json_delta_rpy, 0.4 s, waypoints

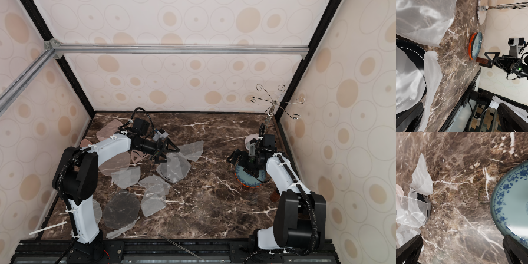R 326 -255 117, 38 45 -80, -18 -82 -55, 94. L 363 36 132, -5 -88 -48, 0 -48 88, 94. Camera -114 -64 893, 63 -2 -78, 0 -100 2

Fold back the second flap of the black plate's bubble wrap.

{"right": {"position": {"x": 0.2, "y": 0.0, "z": 0.1}, "rotation": {"roll": 0.0, "pitch": -0.1, "yaw": 0.0}, "grip": 0.96}, "left": {"position": {"x": -33.8, "y": -56.1, "z": 48.0}, "rotation": {"roll": -0.4, "pitch": -1.6, "yaw": 1.1}, "grip": 0.96}}
